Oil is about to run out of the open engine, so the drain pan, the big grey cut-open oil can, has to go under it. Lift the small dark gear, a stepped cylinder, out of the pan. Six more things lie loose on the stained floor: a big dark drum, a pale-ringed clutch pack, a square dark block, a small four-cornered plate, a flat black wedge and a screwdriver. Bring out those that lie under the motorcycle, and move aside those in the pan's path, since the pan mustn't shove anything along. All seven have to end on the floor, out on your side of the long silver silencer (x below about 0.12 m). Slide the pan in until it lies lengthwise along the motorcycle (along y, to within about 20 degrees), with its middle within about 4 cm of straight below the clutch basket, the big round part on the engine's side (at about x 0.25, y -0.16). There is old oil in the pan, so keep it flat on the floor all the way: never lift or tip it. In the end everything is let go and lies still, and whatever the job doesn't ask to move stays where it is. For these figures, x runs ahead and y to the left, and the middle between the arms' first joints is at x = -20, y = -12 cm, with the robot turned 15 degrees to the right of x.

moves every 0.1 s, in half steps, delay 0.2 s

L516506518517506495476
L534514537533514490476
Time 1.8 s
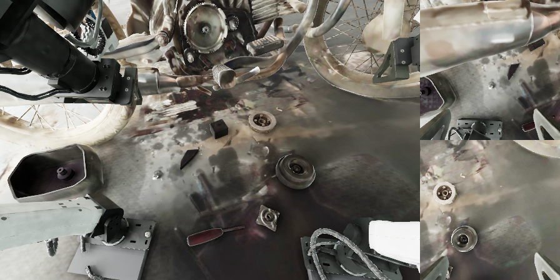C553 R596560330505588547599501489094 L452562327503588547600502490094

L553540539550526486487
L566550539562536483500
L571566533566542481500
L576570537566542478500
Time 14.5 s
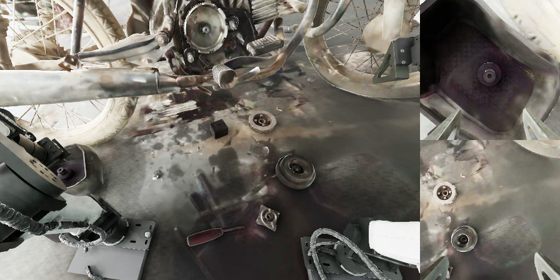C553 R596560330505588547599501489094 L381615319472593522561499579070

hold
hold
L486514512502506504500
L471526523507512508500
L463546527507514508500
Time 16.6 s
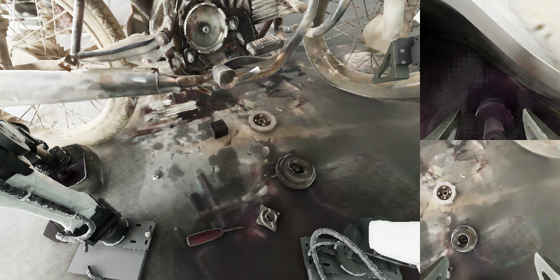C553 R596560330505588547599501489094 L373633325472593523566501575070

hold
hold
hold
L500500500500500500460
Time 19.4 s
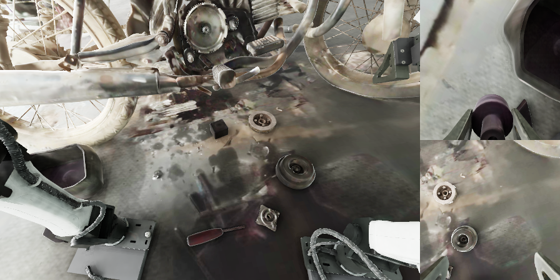C553 R596560330505588547599501489094 L357614279478594527578501562044

L479590507504500511490
L485574509505500507490
L490554510505502507490
L487526510505500507490
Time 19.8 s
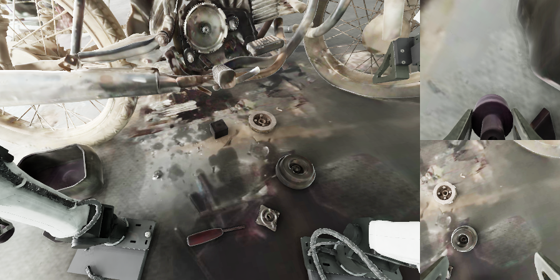C553 R596560330505588547599501489094 L359630278480594527578499562044

L491518511506502505490
L493508512506502502490
L494502511506502502490
L494498511
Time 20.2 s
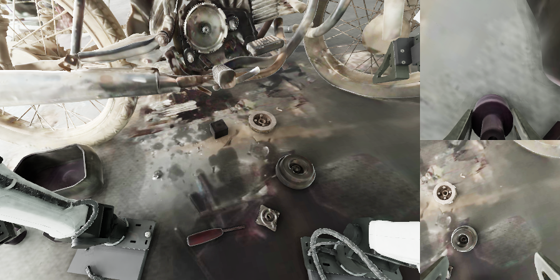C553 R596560330505588547599501489094 L359635278479594527578499562044

L494498511
L497496510
L499496512
L498496509
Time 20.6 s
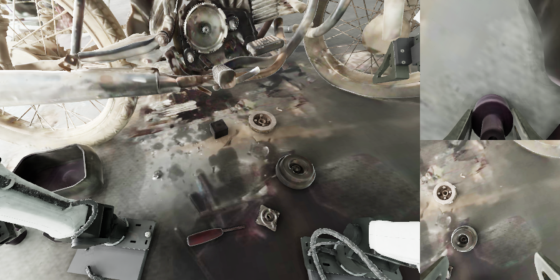C553 R596560330505588547599501489094 L358635278479594528578499562044

L499498507
L499498504
hold
hold
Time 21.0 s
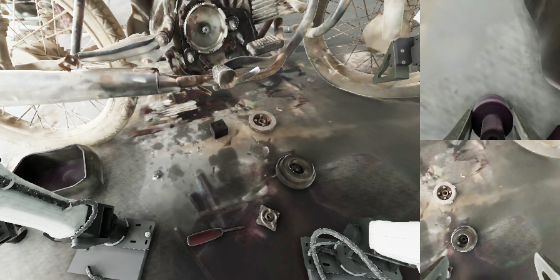C553 R596560330505588547599501489094 L358635279479593529578498562044

hold
hold
R492502532518490496460 L500498500500500500527
R487506566533478493460 L502498501500500500527
R467528591549466493461 L506496502500500497524
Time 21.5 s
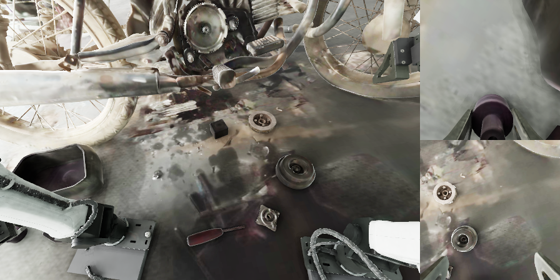C553 R597561331505588548599501489075 L358635279479593530579498562045

R448534609560454491481 L510494500499500494500
R433544615566450493490 L519474502500502490500
R430542621571452494500 L525454504501504488500
R429544622569458496500 L525420507503514490500
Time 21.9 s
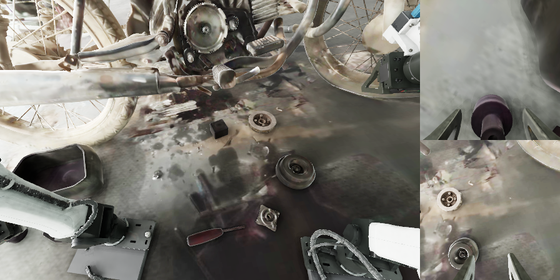C553 R590575341495580560600502505036 L359635280479593531579497562069

R428542621567462499500 L523392510504522495500
R427544618561464500500 L522384514507534498500
R426558617552464502500 L527392521510544497500
R423582608536460503500 L542414541514556496500
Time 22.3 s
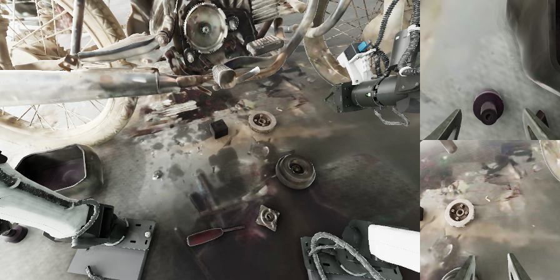C553 R580591355481565573597501524036 L358622281482592534584497555069

R421594598526456500500 L552428556517562495500
R424590588517454498500 L574446591522572494500
R429586577508454496500 L587452619525582494500
R445554566507462495500 L598462638527588491500
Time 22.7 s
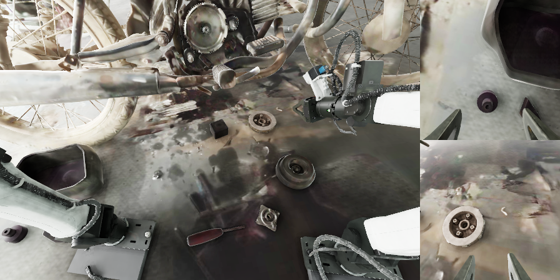C553 R569613368466563570591503541036 L360611287490589544595496530069

R460520568511472496500 L598462641527590491500
R472490549514480498500 L593468631524584489500
R478484531513486500500 L586476621521578483500
R484486518510490500500 L569488587512558481500
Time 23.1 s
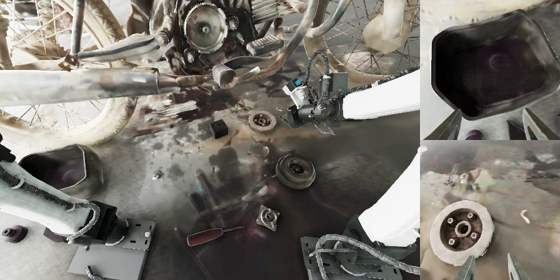C553 R564624375458565563585503553036 L372607310514583554598495482069

R485488516508492499500 L553492562506540482500
R485488516508492499500 L537490527501522486500
R485488516508492499500 L525488510500510487500
R489490514507494501500 L521490499497504488500
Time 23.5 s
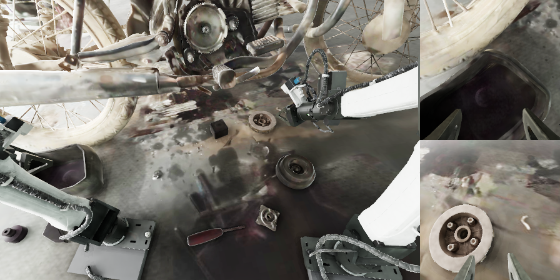C553 R563623376457564563584503554036 L378607323531579553590494457069

R493494509506496499500 L521490496497502488500
R496498505 L521490496497502488500
L521490496497502488500
L518492496496502489500
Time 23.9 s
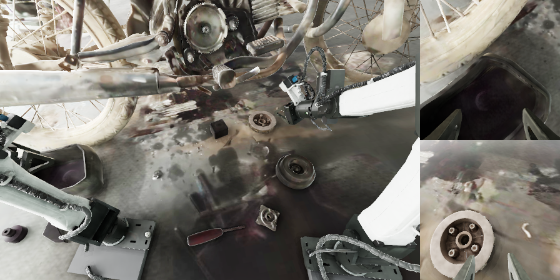C553 R562622377456562564583501556036 L379607323532579553590494456069

L515496497497502490500
L512498497498502493500
L507500498
hold
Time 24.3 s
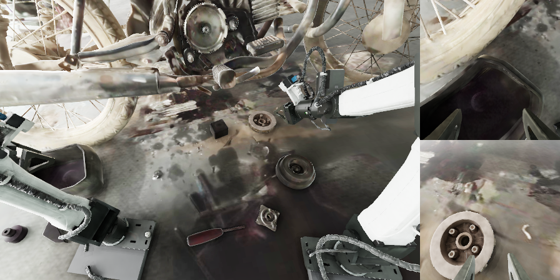C553 R561622378456562564582500557036 L381606323536578552589489455069

hold
hold
hold
R494512511
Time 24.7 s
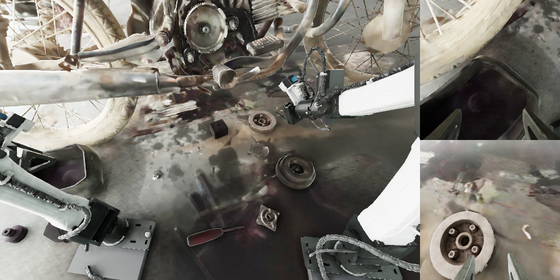C553 R561622378456562564582500557036 L381606323537578551589488455069

R487524523504500501500
R482538529503498500500
R482544526
R486534524
R490522523502504501500
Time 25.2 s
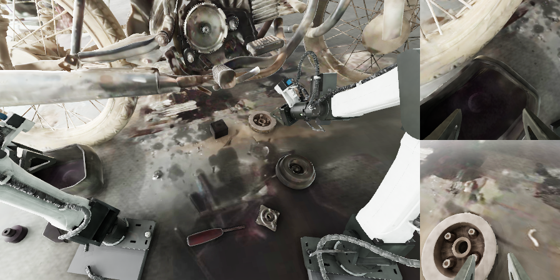C553 R558629380454563563581501559036 L381606323537578551589488455069

R495516519
R498516519500506500500
R501512511497506500500
R503510505496506499500
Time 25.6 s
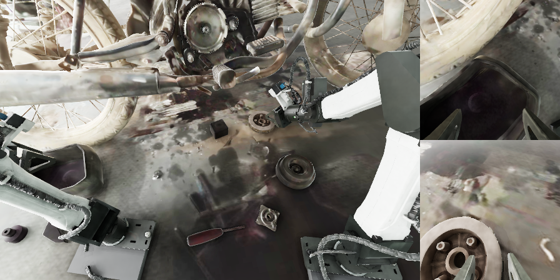C553 R556632383452561563580500560036 L381606323537578551589488455069

R508508499496508499500
R508508499496508499500
R508510499496508499500
R508510499496508499500
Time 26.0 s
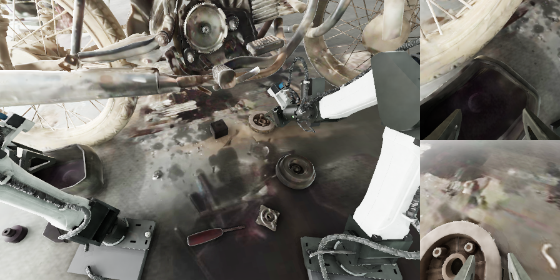C553 R555632384452561563579500561036 L381606323537578551589488455069

R507508498496506499500
R505508497
R505506497
R504506495
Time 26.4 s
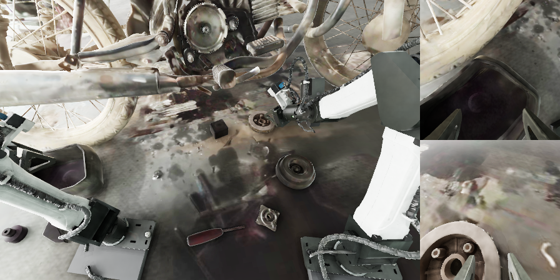C553 R555632384453561563581501559036 L381606323537578551589488455069

R504506495
R504506495
R504506495
R504506495
R504506495
R504506495
R502506497
R502506497498500499463
R502506497498500499463
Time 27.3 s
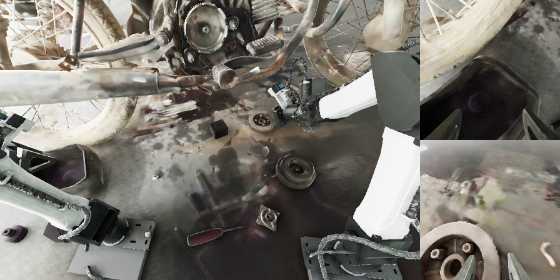C553 R555632384453561564581501559036 L381606323537578551589488455069

R504506495498500499484
R504506495498500499484
R504508495498500499484
R503494490496500499490
R502480484491498498490
R504466472493492499490
R503450464496486499490
R514448440497468500490
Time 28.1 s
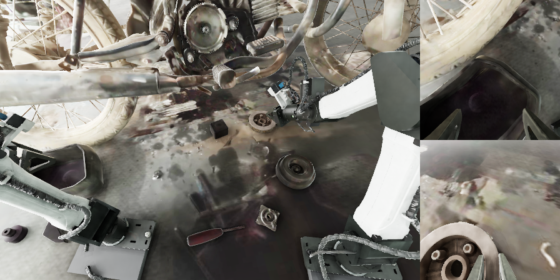C553 R556632384454562563581501558017 L381606323536578551589488455069

R526448421502452504490
R545448403505438509490
R554446392507432513490
R560438395508432516490
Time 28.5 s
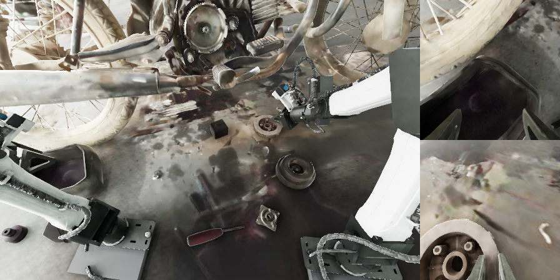C553 R563632375449568553573502568016 L381606323536578551589488455069

R559426402506436518490
R559416422510444520490
R553410442513450525490
R537422473517462526490
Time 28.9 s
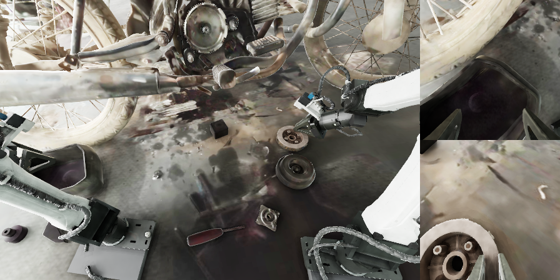C553 R580631361441572536554502584015 L381606323536578551589488455069

R524436489517474526490
R498458499516486528490
R485474509513496528490
R473474512512500530490
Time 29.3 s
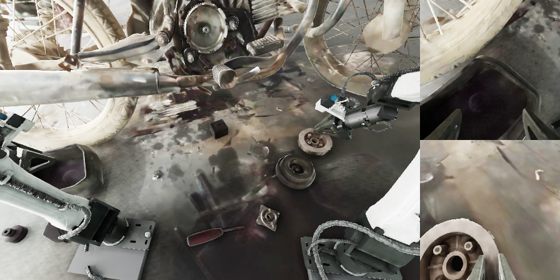C553 R592630358438573530541497591015 L381606323536578551589488455069

R473476512511502529490
R476484511509502527490
R476490511509502525490
R475496509507502523490
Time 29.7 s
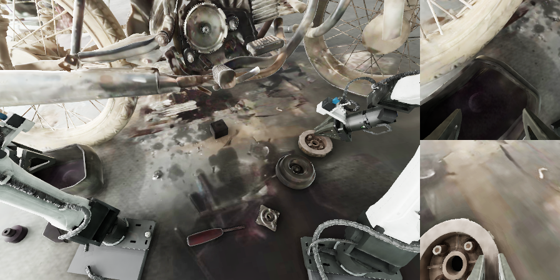C553 R591632358435570530540498591015 L381606323536578551589488455069

R477500507507502521490
R475500506507500521490
R475498506505500519490
R475498506505500519490
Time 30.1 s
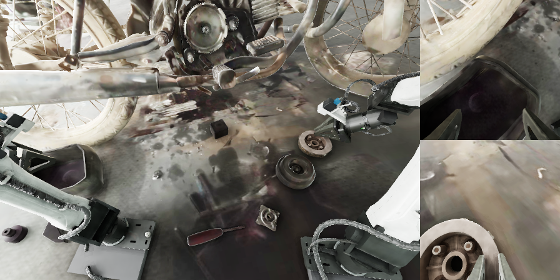C553 R592632358434568531541499591015 L381606323536578551589488455069

R477498507505500519490
R475498506505500519490
R477498507506500518490
R475498506506500518490
R475498506505500519490
R475498506505500519490
R475498506505500519490
R475498506505500519490
R475498506505500519490
R475498506505500519490
R486500502501500511521
R494502498499500504521
R493496499501500506517
R488488496498500509500
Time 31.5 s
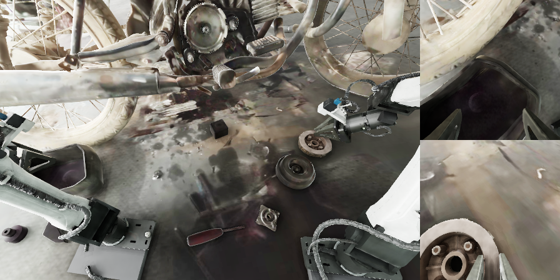C553 R592632358434568532542498591034 L381606323536578551589488455069

R486472502500506510500
R487454507502512514500
R466440511503528512500
R445424518507542511500
R405408514508556509500
